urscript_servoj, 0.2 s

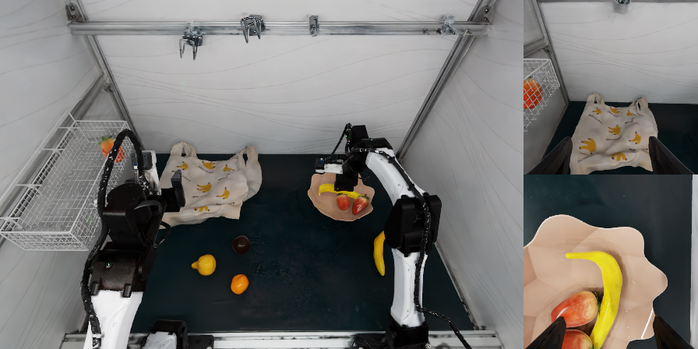R joints 7 129 122 -64 -7 -72, 508 -215 134, 31 17 -94, 94 -20 28, 79. L joints -4 48 66 -28 -5 0, 293 297 408, 98 2 -18, 2 -100 0, 71. Camera -128 74 902, 65 -1 -76, -1 -100 1
servoj([0.1168, 2.2465, 2.1295, -1.1225, -0.1265, -1.2583]) # right
rq_move(39) # right
servoj([-0.0708, 0.8354, 1.1501, -0.4970, -0.0857, -0.0015]) # left
rq_move(61) # left

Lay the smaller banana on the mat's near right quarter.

servoj([0.0755, 2.3004, 2.2090, -1.1760, -0.1449, -1.3489]) # right
rq_move(40) # right
